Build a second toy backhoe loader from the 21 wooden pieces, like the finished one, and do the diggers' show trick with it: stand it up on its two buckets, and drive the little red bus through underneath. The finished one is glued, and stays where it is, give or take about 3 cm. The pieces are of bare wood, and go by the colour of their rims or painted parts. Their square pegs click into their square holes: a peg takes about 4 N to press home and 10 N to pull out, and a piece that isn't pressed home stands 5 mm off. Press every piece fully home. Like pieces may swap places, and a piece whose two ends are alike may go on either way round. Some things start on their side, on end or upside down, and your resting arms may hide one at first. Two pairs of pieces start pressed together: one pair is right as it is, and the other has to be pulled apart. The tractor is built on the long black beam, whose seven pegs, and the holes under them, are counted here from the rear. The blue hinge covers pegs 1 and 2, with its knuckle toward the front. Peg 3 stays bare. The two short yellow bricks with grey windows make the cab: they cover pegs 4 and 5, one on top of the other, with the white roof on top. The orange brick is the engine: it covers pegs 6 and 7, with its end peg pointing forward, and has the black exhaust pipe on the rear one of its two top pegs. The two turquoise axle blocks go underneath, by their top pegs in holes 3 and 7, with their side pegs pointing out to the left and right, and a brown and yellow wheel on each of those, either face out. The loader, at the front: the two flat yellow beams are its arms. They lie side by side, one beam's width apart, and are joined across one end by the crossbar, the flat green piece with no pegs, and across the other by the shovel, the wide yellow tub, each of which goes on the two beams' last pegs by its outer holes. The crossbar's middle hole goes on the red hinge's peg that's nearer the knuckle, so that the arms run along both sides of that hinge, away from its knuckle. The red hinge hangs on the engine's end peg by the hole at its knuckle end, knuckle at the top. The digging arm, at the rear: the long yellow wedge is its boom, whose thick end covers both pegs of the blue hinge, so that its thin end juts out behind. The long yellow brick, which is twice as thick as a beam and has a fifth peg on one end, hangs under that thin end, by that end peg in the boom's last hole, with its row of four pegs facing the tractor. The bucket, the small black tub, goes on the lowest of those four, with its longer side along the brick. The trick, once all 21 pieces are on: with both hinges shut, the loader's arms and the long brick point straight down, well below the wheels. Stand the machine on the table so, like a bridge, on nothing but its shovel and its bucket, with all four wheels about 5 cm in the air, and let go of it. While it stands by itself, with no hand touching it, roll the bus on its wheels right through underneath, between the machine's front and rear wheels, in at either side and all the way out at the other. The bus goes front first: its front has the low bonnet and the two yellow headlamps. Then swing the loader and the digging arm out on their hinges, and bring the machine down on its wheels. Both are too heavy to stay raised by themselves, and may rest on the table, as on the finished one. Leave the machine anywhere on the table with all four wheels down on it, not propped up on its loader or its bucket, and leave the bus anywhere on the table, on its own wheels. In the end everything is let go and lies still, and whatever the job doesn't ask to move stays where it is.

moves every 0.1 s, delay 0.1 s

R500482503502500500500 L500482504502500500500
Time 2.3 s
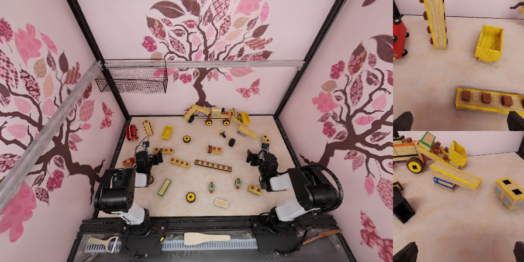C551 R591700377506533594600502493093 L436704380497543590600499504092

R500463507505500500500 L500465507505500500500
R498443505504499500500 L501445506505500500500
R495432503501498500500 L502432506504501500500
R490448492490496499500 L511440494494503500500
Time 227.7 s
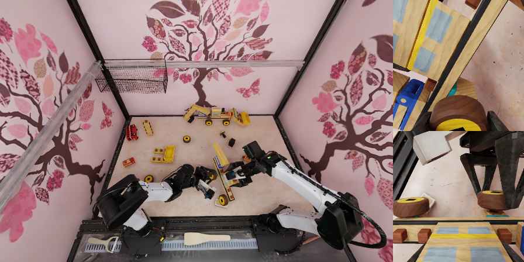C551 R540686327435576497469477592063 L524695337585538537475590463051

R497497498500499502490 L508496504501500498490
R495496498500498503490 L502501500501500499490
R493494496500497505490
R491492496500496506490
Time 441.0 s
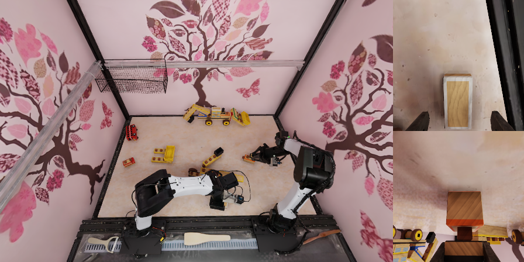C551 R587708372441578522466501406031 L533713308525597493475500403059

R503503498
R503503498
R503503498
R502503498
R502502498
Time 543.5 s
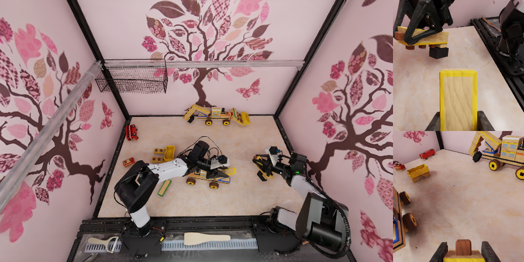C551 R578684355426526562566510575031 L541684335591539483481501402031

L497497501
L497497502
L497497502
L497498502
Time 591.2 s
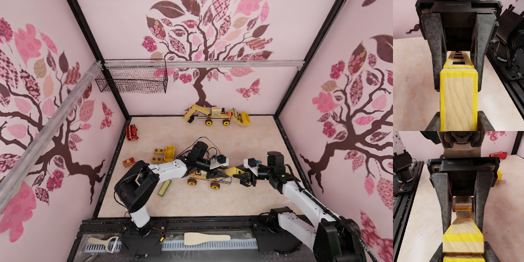C551 R546678333405524518518499598031 L541683334592535482481500402031

R490480497507493504490 L500526489494501508490
R490480497507493504490 L500526489494501508490
R490480497507493504490 L500525489494501508490
R492477497509493507490 L501525489494501508490
R493473497512494510490 L501524489494501508490
R493474497513494512490 L501524489494501508490
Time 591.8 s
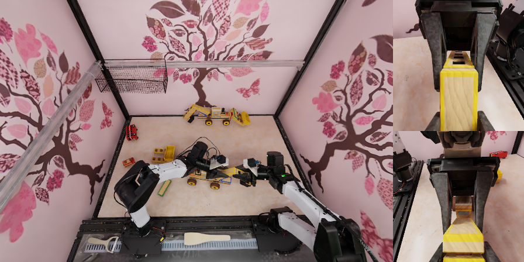C551 R546678333405524518518499598031 L541683334592535482481500402031

R494476497513494513490 L501524489494501508490
R494475498513494514490 L501524489494501508490
R495474498514494514490 L502523490494500508490
R496475499512494511490 L502523490494500508490
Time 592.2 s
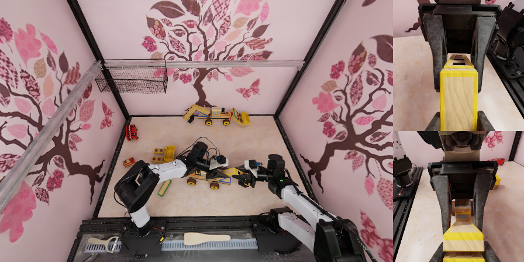C551 R546679332403517519519499598031 L540683334592535482480500402031

R496476499511495508490 L502523490494500508490
R496477499512495506490 L502523490494500508490
R496477499512495505490 L502523490494500508490
R497481500509496502490 L502516494496500505490
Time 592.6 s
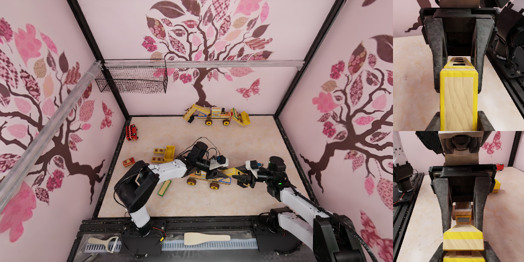C551 R545679332403512519520500598031 L540683334592536482480500402031

R498485501506497499490 L502510497497500503490
R498485502505497499490 L502510497497500503490
R499489503504498497490 L502505499498500502490
R499492503502499496490 L502502501499499501490
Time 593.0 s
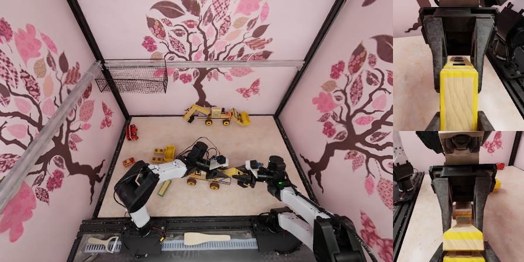C551 R546678332403514519519500598031 L540683334592535481480500402031

R500493504501500496490 L502499502499499500490
R500495504500501496490 L502498503
R501498503 L502499502
R503500503499501498490 L502500502
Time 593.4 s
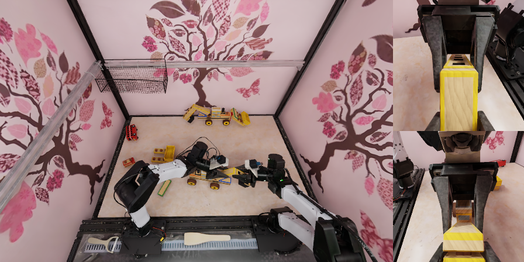C551 R546678332403517518518499598031 L541683334592535482480500402031

R504503502 L502501502
R505505501498501498490 L502501502
R504504501 L502501501
R503504502
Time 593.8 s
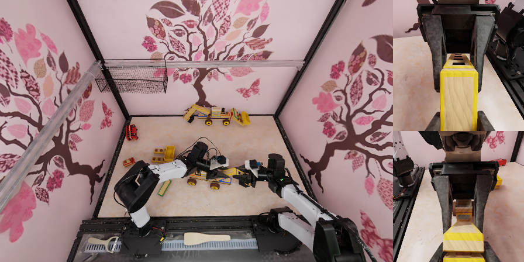C551 R546678332403518518518499598031 L541683334592536482480501402031

R503504502497502499490
R503503502497502499490
R503503502497502499490
R503504502497502499490
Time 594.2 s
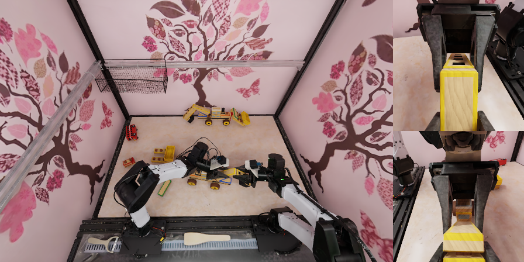C551 R546678332403518518518498598031 L541683334592536482480501402031

R502503502497502499490
R502503502497502499490
R502503502
R501503502
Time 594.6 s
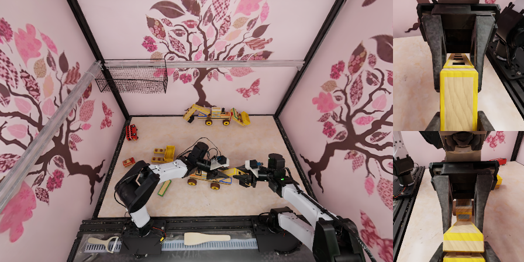C551 R546678332403518518518499598031 L541683334592535482480500402031

R501503502
R501503502
R501503501
R501503501
R501503501
R501503501
R501503501
R501503501
R501502501
R501502501
R499501500499500501490
R498500500
R498500500
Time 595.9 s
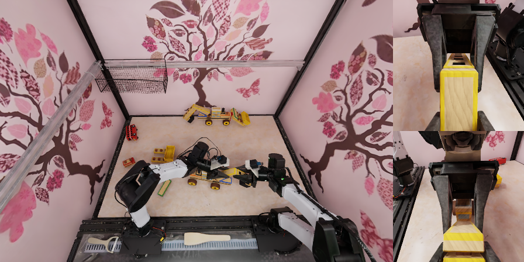C551 R547678332403519518518500598031 L541683334592535482480500402031

R498500500
R498500499
R498501499
R498500499
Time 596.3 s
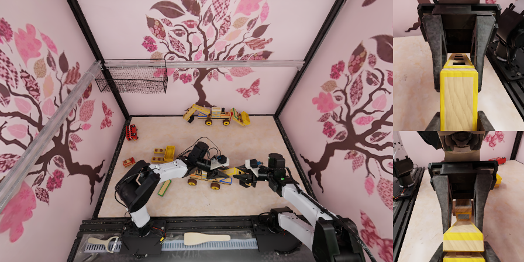C551 R547678332403518518518501598031 L541683334592535482481499402031

R498501499
R498501499
hold
hold
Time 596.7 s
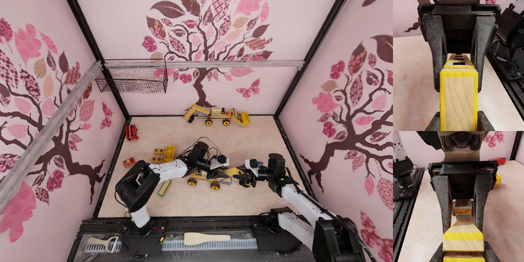C551 R546678333403518518519501598031 L541683334592535481481499402031

hold
hold
hold
R498497500501499501490 L501502498
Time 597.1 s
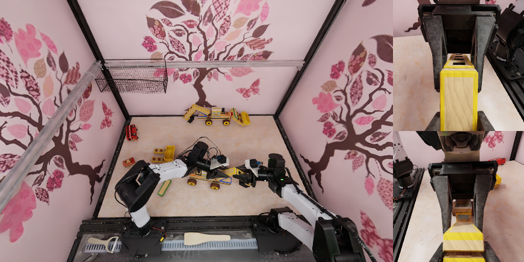C551 R546678333403518518519501598031 L541683334592535481481499402031

R496493501502499501490 L501503497499501501490
R496493501 L501505496
R496493501 L502507495499500502490
R496488499505499502490 L502510493498500503490
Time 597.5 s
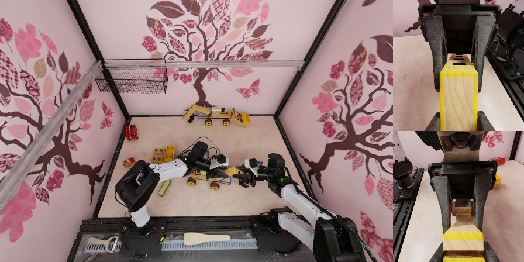C551 R546678333403518519519502598031 L541683335592535481481498402031

R496482498508498503490 L503513492498501504490
R495478498510497504490 L502517490497501506490
R494475497512496505490 L502521489496500507490
R494478498511496504490 L502521490496500507490
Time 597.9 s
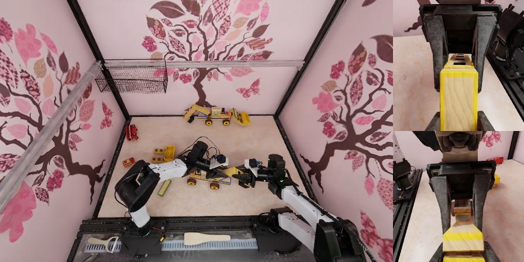C551 R546678333404518521521503598031 L541683334592535481480498402031

R495481498509495504490 L502520491496500507490
R495481499509495503490 L502520491496500507490
R495481498510495503490 L502520491496500506490
R495481498510495503490 L502520491496500506490
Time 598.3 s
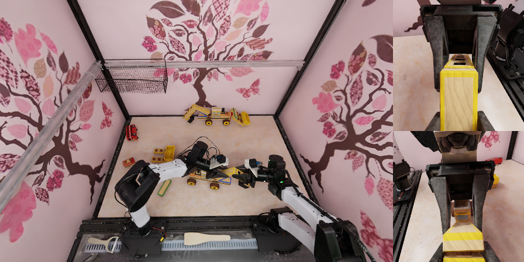C551 R546678333404517521522503597031 L541683334592535481480498402031

R495481498510495503490 L502520491496500507490
R495481498510495503490 L502520491496500507490
R495481498510495503490 L502520491496500506490
R495476501512493503490 L502520491496500506490
R495471503514492504490 L502520491496500507490
R496471502515491504490 L502520490496500507490
R496472501515490504490 L503520490496500507490
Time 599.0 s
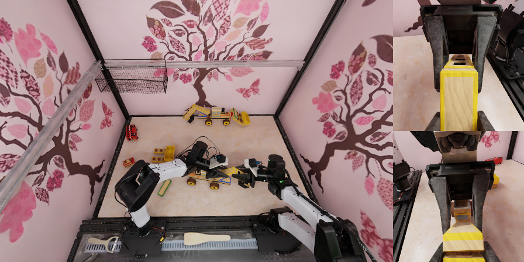C551 R545678333404518521522504598031 L540683335592535481481498402031

R496472500515489504490 L503520489496500507490
R497472499515488504490 L503520489496500507490
R497477497513489504490 L503520488497501506490
R498483493511490504490 L504520487497501506490
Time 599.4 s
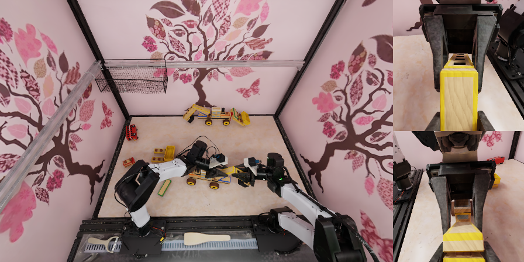C551 R545678334404518519520503598031 L540683336592535482482498402031

R498483493511490504490 L504520486496502506490
R498482493511490504490 L504520486496502506490
R499486494508493504490 L503513490498501504490
R500490495505496503490 L504508493499501503490
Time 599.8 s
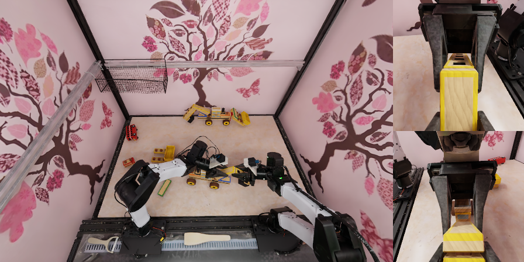C551 R545678334403519518519501598031 L540683336592535482482498402031

R501492496504497503490 L504504494500501501490
R501494496503499502490 L503502496
R501496496502500502490 L503499497501501500490
R502497497 L503498498
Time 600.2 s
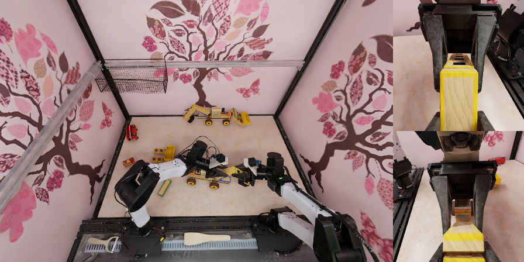C551 R545678334403518518519501598031 L540683335592535482481498402031

R503500498501500501490 L504499497
R505503498 L504501497
R507505498500500500490 L503501497
R507506497 L503502497
R506505497 L503502497
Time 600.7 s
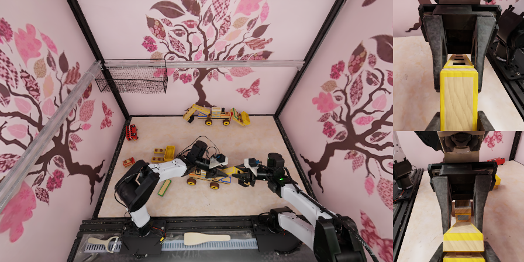C551 R545678333403518519519501598031 L540683335592535481481498402031

R506505497 L503501498
R505505497 L502501498
R505505497 L502501498
R505505497 L502501498
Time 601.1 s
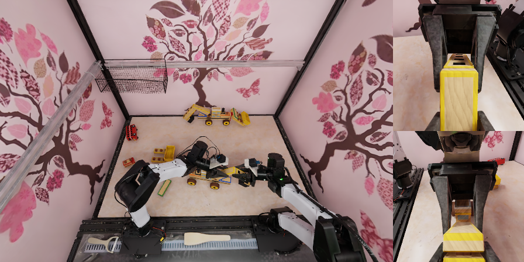C551 R546678333403518519519501598031 L541683335592535482481499402031

R504504498 L502501498
R503504498
R502504499
R501503499
